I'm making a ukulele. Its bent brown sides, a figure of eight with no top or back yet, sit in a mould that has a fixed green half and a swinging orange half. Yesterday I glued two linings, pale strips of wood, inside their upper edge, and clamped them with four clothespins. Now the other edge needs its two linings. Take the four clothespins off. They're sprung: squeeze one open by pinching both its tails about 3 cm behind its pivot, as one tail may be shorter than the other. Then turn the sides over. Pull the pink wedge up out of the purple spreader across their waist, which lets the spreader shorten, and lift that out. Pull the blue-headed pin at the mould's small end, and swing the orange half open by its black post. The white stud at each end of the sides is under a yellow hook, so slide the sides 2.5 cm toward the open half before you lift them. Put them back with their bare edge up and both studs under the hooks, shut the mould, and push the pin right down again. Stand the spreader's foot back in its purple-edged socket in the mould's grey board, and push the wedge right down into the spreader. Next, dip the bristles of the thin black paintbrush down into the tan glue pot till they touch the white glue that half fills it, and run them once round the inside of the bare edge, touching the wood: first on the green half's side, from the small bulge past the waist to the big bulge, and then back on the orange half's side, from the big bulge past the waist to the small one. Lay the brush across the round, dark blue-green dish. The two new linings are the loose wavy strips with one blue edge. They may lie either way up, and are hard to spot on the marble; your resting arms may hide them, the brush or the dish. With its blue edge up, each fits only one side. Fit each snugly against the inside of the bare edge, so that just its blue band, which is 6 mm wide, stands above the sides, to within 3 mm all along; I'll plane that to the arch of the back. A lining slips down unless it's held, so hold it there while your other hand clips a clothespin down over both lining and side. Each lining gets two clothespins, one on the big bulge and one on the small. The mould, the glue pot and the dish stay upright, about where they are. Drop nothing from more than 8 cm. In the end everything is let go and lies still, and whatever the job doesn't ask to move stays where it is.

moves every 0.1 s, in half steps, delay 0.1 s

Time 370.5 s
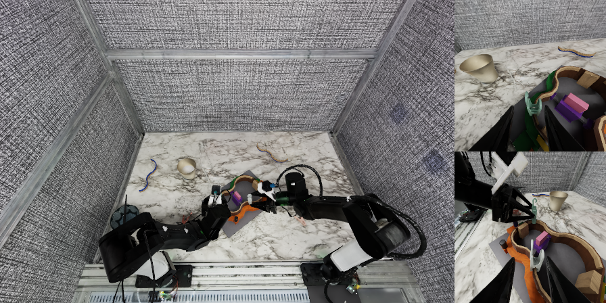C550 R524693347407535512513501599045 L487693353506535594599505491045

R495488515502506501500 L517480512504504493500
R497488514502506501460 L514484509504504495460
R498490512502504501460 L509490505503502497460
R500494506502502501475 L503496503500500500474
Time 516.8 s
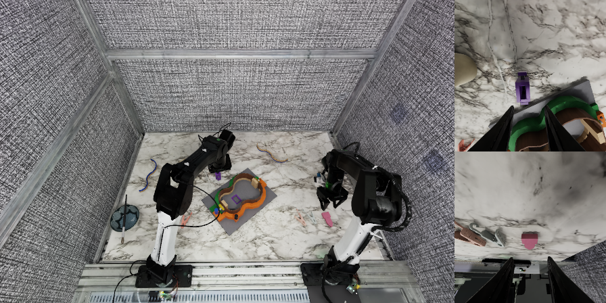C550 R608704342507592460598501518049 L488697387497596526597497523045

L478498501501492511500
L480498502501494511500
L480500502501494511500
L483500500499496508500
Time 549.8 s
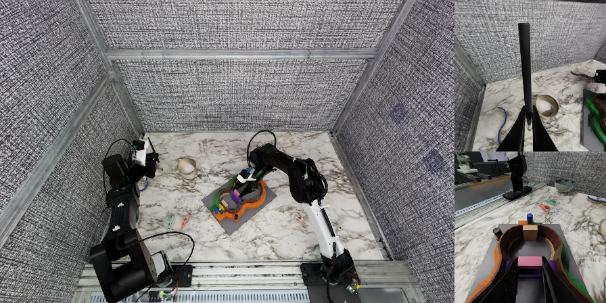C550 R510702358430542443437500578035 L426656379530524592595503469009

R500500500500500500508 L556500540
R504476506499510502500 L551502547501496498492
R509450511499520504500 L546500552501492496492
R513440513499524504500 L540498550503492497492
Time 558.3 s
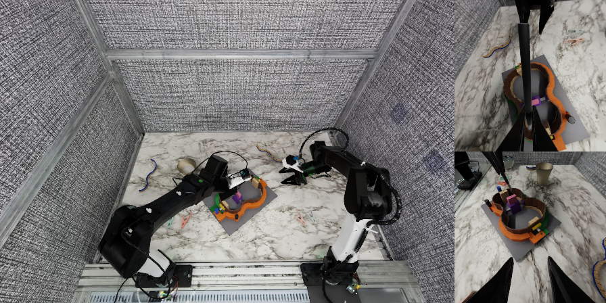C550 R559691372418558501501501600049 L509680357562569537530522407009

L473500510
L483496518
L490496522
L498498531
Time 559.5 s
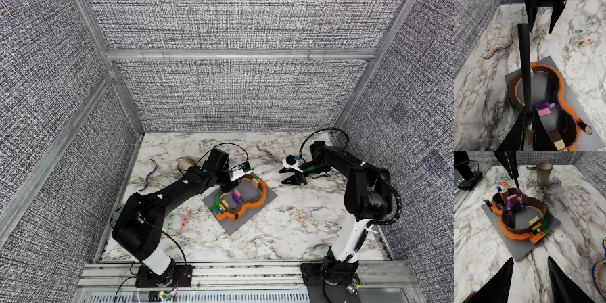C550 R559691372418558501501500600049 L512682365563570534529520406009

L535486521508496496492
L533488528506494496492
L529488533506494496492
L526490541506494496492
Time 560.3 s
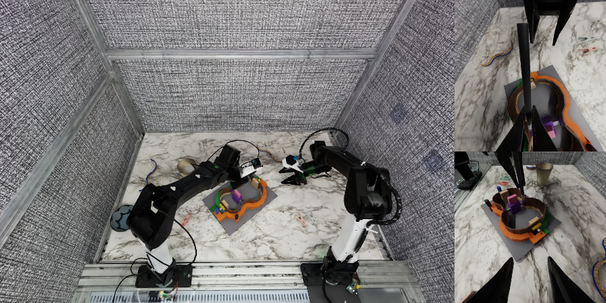C550 R559691372418558501501500600049 L522682371563569535529520407009

L504492550505496498492
L499494546
L498500544
L502502539
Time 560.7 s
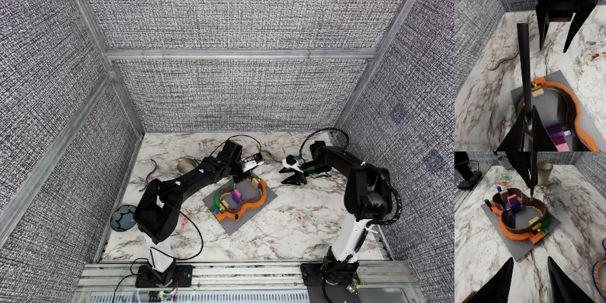C550 R559691372418558501501500600049 L524680378563568538531523408009

L505504535
L508504532
L511504529
L514504526
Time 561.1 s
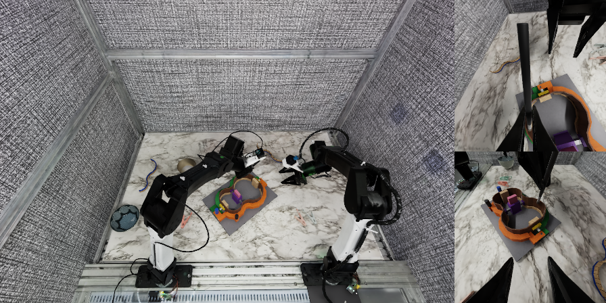C550 R559691372418558501501500600049 L526680383563568537530523407009

L516502527
L521500526
L526498524
L527498520
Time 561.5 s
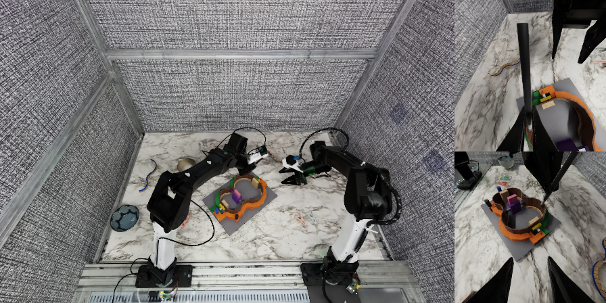C550 R559691372418558501501500600049 L530680385563569536530521407009

L529496521504496499492
L519494517507496498492
L516494514505496498492
L515494512504496499492
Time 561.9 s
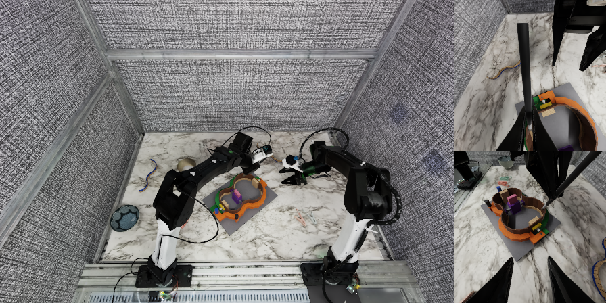C550 R559691372418558501501500600049 L533681386563569536530521407009

L520494511505496498492
L518494510505496498492
L516494510505496498492
L516496510
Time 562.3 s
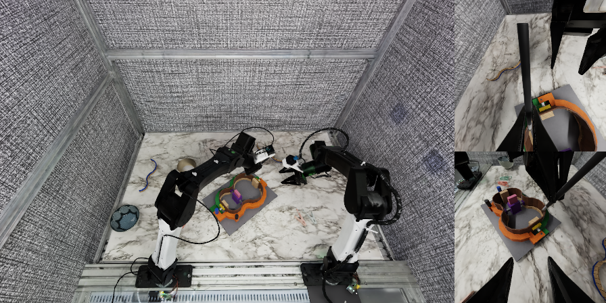C550 R559691372418558501501500600049 L536680386563569536530522407009

L518496508
L521496507
L514496509
L509496510
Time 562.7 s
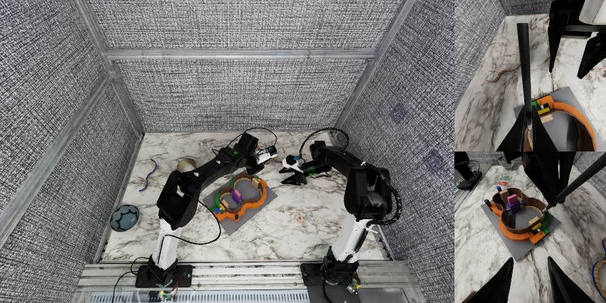C550 R559691372418558501501500600049 L538680385562569537530523407009

L507496511
L507496511
L507496511
L507496511
L507496511
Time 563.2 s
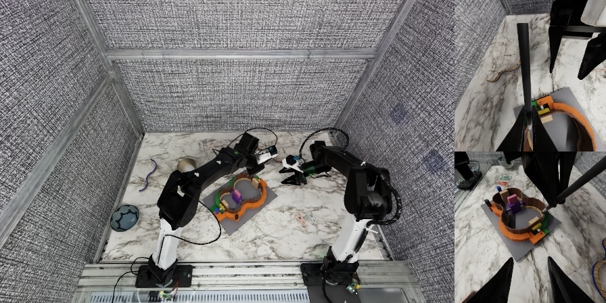C550 R559691372418558501501500600049 L538680385562569537531522407009

L506496508
L506496508
L506496506
L506496506
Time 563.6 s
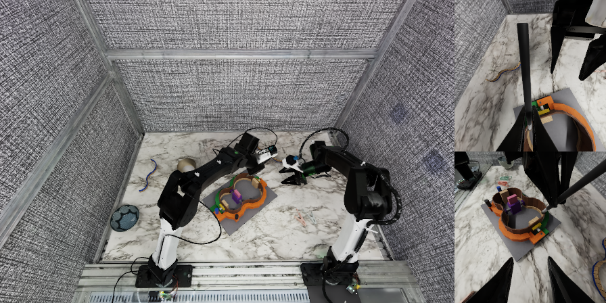C550 R559691372418558501501500600049 L538680386562569538532522408009

L506496506
L506494506
L506494506
L504494506
L504494506
L504494506
L505494504
L505494504
L503494503
L501494503
L501494503
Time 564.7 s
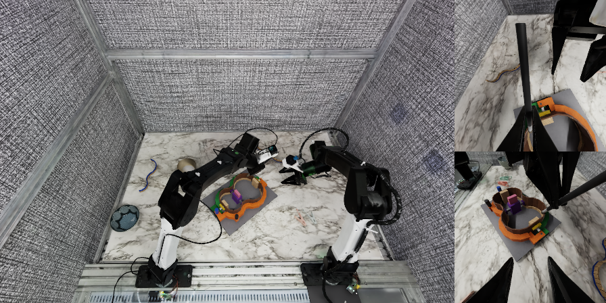C550 R559691372418558501501500600049 L538681386562569538532522408009

L501494503
L501492503
L499494502
L486480485
L472466469
L454438450
L437410436
L420422418492500504492
L407462402485498507492
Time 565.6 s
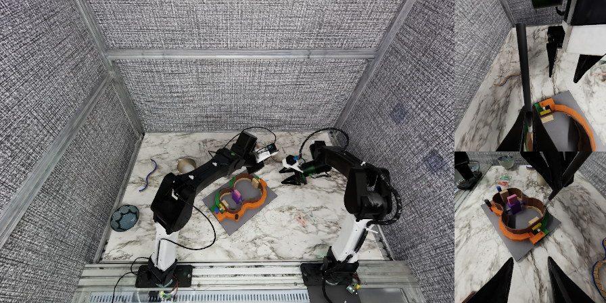C550 R559691372418558501501500600049 L536666383568559544532531410009

L407518402474498514492
L403548407471496517492
L402550409471496517492
L402540405471496516492
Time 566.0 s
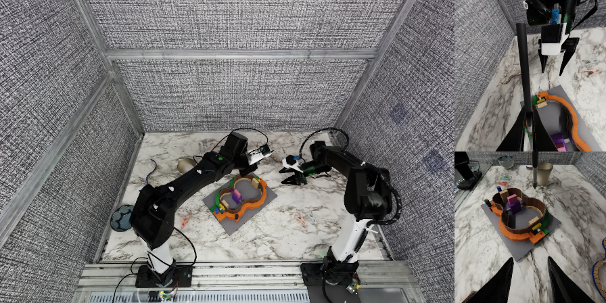C550 R559691372418558501501500600049 L527665374567560543531531410009

L403536401475496512492
L404546399475498512492
L418558413474498514492
L433580430474498514492
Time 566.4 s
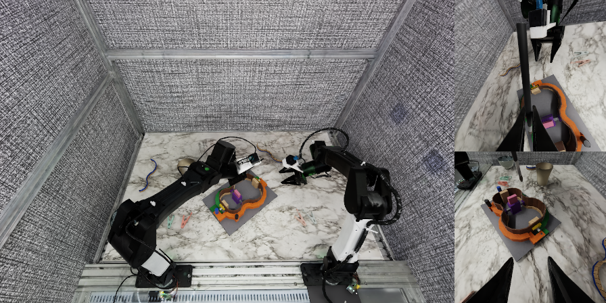C550 R559691372418558501501500600049 L516665365568559544531531410009

L448596442474496514492
L452602448472496514492
L457592453475496512492
L462560462478496509492
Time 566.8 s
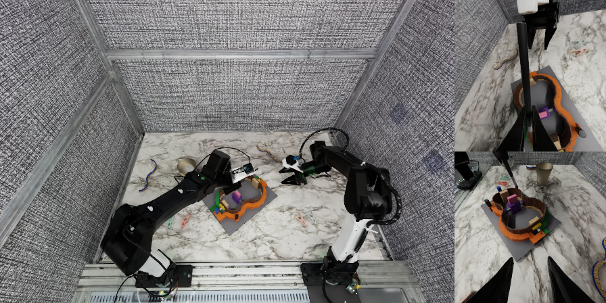C550 R559691372418558501501500600049 L514674362567561542530530409009

L466544463478496509492
L459538460477496511492
L447540457475496512492
L438544453473496512492
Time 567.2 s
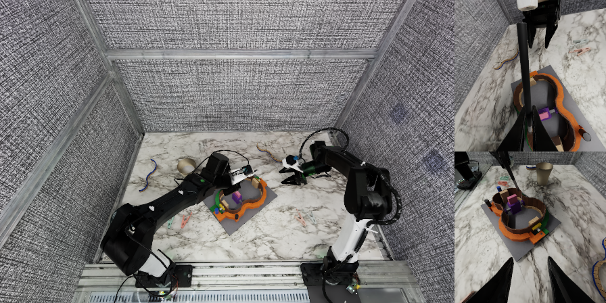C550 R559691372418558501501500600049 L513675363567560544531532410009

L435544450473496512492
L445544458473498512492
L455544465472498514492
L463544472470498513492
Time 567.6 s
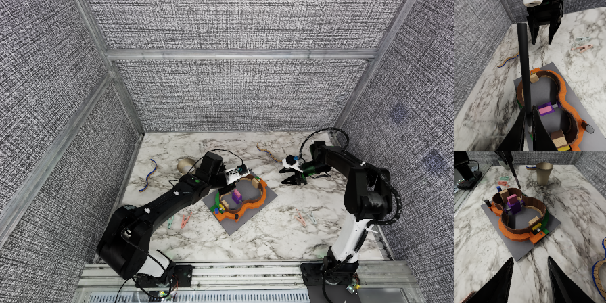C550 R559691372418558501501500600049 L509674364567559545531533411009

L467546478470498513492
L474546483468498512492
L479546482468498512492
L479544474468498512492
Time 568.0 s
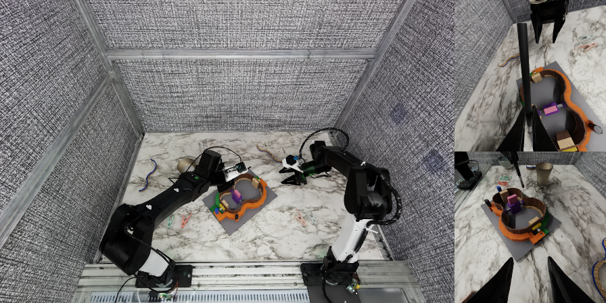C550 R559691372418558501501500600049 L508675367567559545531533411009

L480542472468498512492
L480542472468496512492
L480544472468496512492
L481546470468496512492
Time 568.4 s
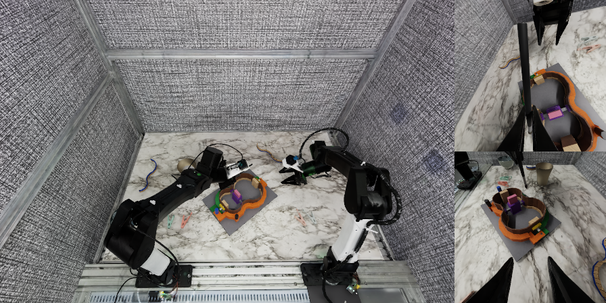C550 R559691372418558501501500600049 L510674370568558545531533411009

L483546469468496512492
L485544470468496512492
L484542467468496512492
L479542463468496512492
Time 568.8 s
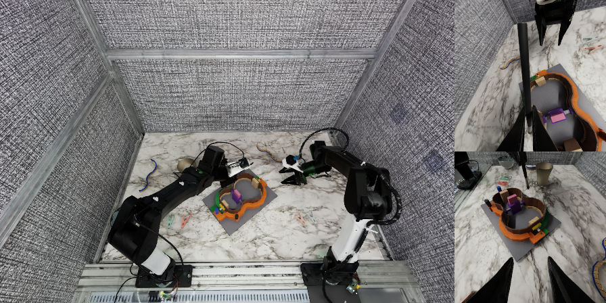C550 R559691372418558501501500600049 L511674371567559545531533411009

L476544460468494512492
L474546457468494512492
L474546457468494512492
L472546459468494512492
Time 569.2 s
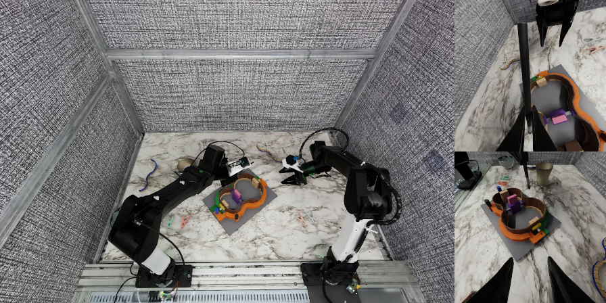C550 R559691372418558501501500600049 L511674372568558545531533411009

L472546459470496513492
L474544459472496514492
L477538462475498512492
L479532468479498512492
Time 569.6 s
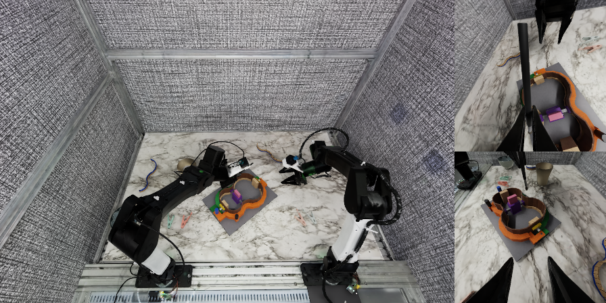C550 R559691372418558501501500600049 L510677370566562542532528409009

L482526473484500509492
L488518479489500507492
L491512484494500504492
L495508490
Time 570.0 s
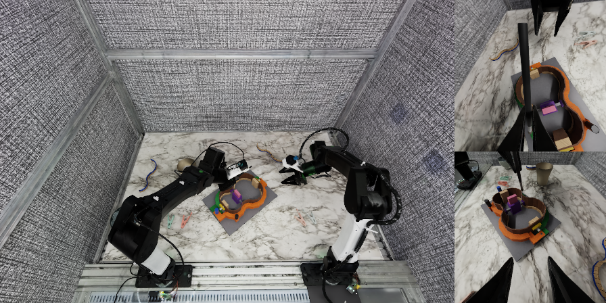C550 R559691372418558501501500600049 L509679367564567539531524408009

L496508494
L499506497
L499506497
L501506498
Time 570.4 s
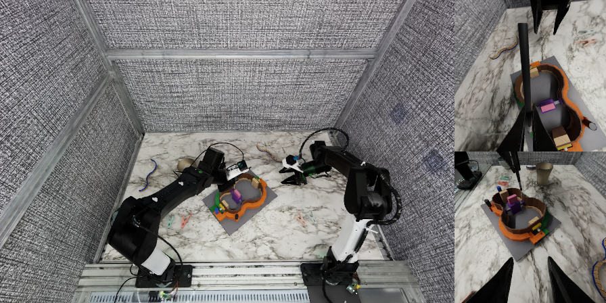C550 R559691372418558501501500600049 L508679367563567539532523408009

L501504498
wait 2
L503482499
L506460496
L512460483
L521460471
L516480472
L510504478
